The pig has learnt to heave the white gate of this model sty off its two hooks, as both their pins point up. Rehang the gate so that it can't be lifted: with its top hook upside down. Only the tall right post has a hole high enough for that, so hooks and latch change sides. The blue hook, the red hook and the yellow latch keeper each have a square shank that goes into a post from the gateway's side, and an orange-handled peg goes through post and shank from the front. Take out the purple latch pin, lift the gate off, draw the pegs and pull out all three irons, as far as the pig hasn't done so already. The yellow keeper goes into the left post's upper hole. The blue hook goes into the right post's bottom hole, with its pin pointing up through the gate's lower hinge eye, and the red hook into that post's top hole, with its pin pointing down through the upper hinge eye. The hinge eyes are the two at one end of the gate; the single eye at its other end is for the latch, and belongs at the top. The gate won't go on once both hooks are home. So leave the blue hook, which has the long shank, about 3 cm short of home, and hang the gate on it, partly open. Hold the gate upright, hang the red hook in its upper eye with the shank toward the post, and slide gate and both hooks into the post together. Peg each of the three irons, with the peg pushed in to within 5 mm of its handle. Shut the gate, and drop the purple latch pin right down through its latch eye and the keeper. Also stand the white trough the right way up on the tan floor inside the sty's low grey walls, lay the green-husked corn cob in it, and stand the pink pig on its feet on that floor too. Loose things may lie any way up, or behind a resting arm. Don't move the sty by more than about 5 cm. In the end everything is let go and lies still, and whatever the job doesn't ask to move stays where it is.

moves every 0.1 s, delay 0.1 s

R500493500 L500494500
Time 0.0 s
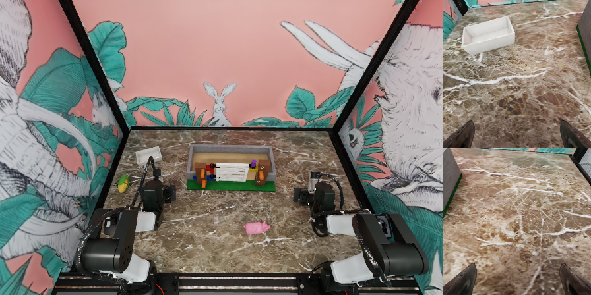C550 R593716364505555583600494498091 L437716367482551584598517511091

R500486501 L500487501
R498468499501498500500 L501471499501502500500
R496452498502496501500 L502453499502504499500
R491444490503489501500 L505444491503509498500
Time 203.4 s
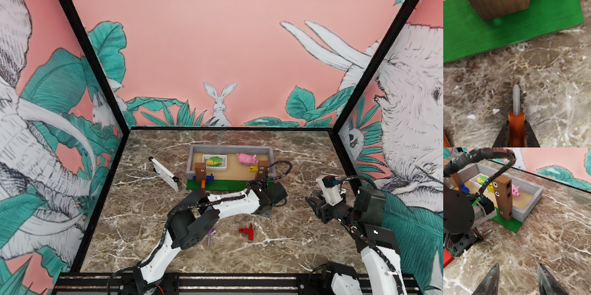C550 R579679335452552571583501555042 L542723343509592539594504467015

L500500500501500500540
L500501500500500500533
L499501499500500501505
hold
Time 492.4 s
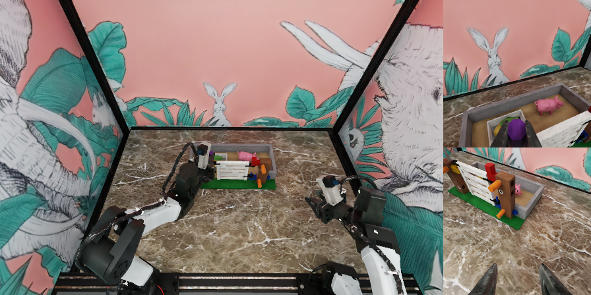C550 R580679335453552571583500555047 L495670378536506593593506464017

L502468502511501495490
L501477500508501496490
L500484500506500497490
L500485500505500498490
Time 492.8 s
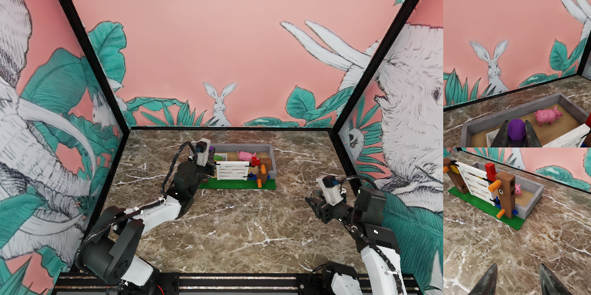C550 R580679335453552571583500555047 L496665379537499593593506463017

L500486500505500498490
L500486500505500498490
L500487500505500498490
L500486500505500497490
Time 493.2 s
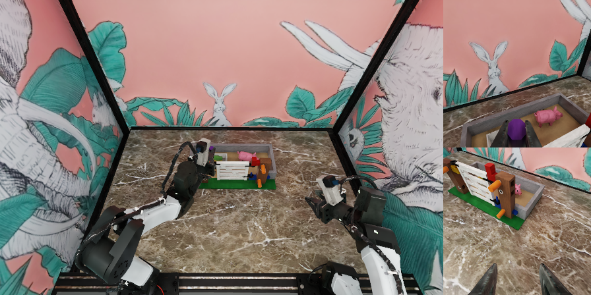C550 R580679335453552571583500555047 L496664379537498593593506463017

L500486500505500497490
L500487500504500497490
L500488500504500498490
L500488500504500498490
L500488500504500498490
L500488500504500498490
L500488500504500498490
L500488500504500498490
L500490499503500498490
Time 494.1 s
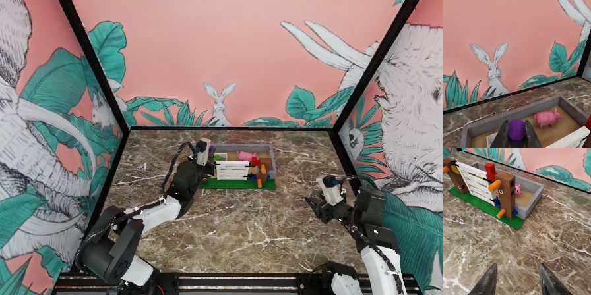C550 R580679335453552571583500555047 L496663379537496593593506463017

L500493499
L499496499
L500497499
L499498499
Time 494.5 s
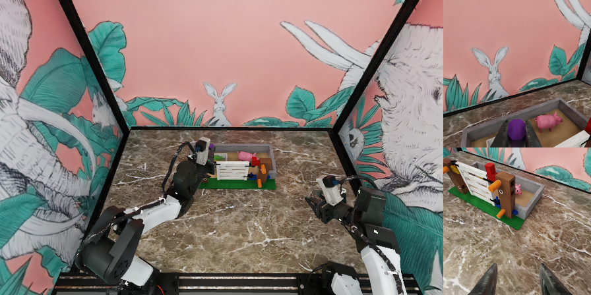C550 R580679335453552571583500555047 L496662379537494593593506463017

L499498499
L499498499
L500498499
hold
L500501499
L500504500
L500506500
L500510500
L500516500498500499490
L500518500
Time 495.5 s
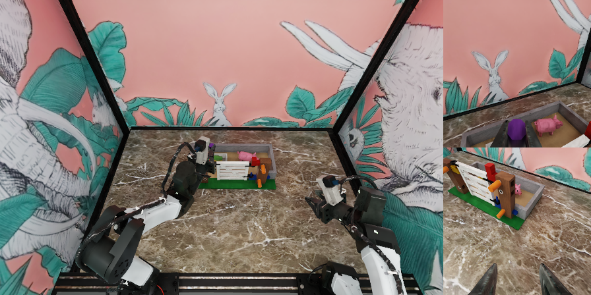C550 R580679335453552571583500555047 L496660380537491593593505463017

L499521500496500500490
L499523499496500500490
L499524498496500500490
L499526498495500500490
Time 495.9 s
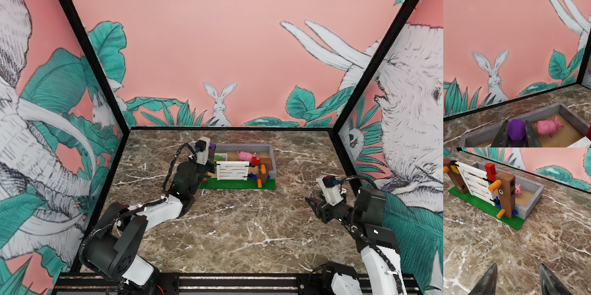C550 R580679335453552571583500555047 L496662380537490593593505464017

L498526498495500500490
L498524498495500499490
L498522497495500500490
L498520497495500500490
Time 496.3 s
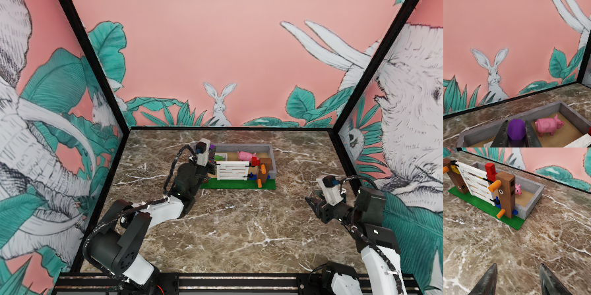C550 R580679335453552571583500555047 L496664381537491593593505464017

L498518497496500500490
L498518497496500500490
L498519497495500500490
L498519497495500501490
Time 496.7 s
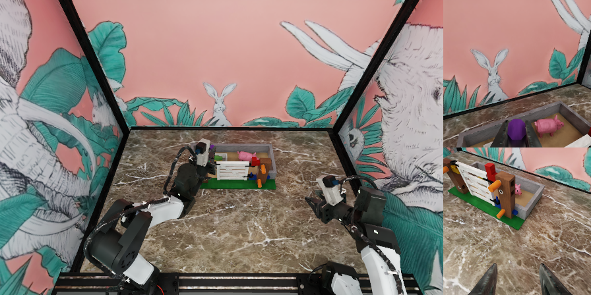C550 R580679335453552571583500555047 L496664381537490593593504464017

L498520497495500501490
L498520497495500501490
L498520497495500501490
L498520497495500501490
L498520497495500501490
L499517498495500501490
L499512499496500500490
